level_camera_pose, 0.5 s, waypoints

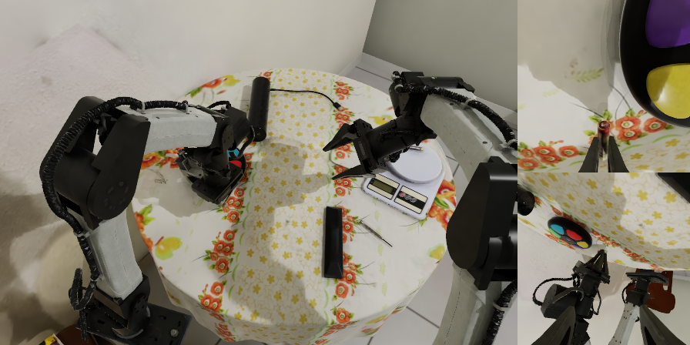R 155 534 449, -75 66 6, 24 35 -90, 60. L -89 675 450, 0 100 0, 57 0 82, 9. Camera 712, 0 78 62, 100 0 0
R539634362425566506524535410060 L478669363500600500557500582009

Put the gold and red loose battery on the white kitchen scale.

R539634362425566506524535409061 L499651368531589533578456545000
